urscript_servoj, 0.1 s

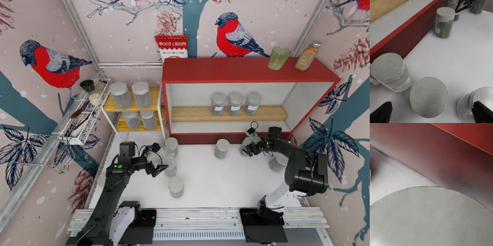R joints -17 96 52 -20 -28 -42, 372 -336 68, 50 33 -80, 53 -85 -1, 91. L joints -1 51 37 -36 48 40, 226 179 193, 43 -74 -51, -86 -51 1, 92. Camera -123 66 883, 65 0 -76, -1 -100 0
servoj([-0.2880, 1.6833, 0.9151, -0.3472, -0.4838, -0.7337]) # right
rq_move(3) # right
servoj([-0.0103, 0.8816, 0.6504, -0.6279, 0.8344, 0.6993]) # left
rq_move(0) # left

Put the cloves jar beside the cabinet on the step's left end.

servoj([-0.2951, 1.6555, 0.9280, -0.3962, -0.4817, -0.7433]) # right
rq_move(0) # right
